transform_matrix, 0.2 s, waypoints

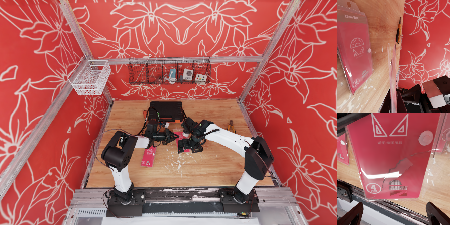R 215 -34 119, -11 31 -95, 15 -94 -32, 93. L 319 19 107, 14 -94 -30, 6 -30 95, 8. Camera -131 61 897, 64 1 -77, -1 -100 -2
right matrix: 0.983 0.146 -0.110 0.215 0.173 -0.936 0.307 -0.034 -0.058 -0.320 -0.945 0.119; gripper: 0.093
left matrix: 0.989 0.060 0.136 0.319 0.148 -0.299 -0.943 0.019 -0.016 0.952 -0.305 0.107; gripper: 0.008

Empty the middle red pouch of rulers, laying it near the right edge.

right matrix: 0.985 0.138 -0.106 0.211 0.164 -0.939 0.301 -0.031 -0.058 -0.314 -0.948 0.111
left matrix: 0.989 0.061 0.136 0.320 0.148 -0.299 -0.943 0.019 -0.017 0.952 -0.305 0.107; gripper: 0.000
